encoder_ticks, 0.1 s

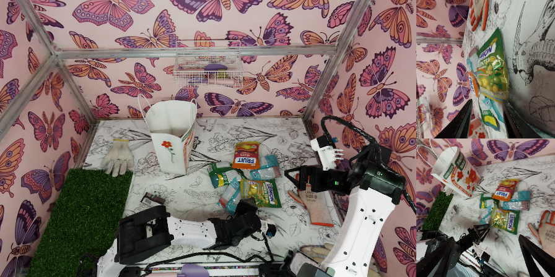R joints -34 66 83 -90 -49 -35, 223 -303 315, 59 52 -62, 30 -85 -42, 94. L joints -78 123 74 15 -38 64, 223 -195 73, 74 -49 -46, -42 19 -89, 45. Camera -112 -30 898, 63 -1 -78, -2 -100 0
1665,2798,2995,1028,1490,1655,94,1164,3445,2884,2218,1617,2772,45

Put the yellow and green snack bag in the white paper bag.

1665,2798,2995,1028,1490,1655,94,1154,3471,2891,2267,1586,2821,45
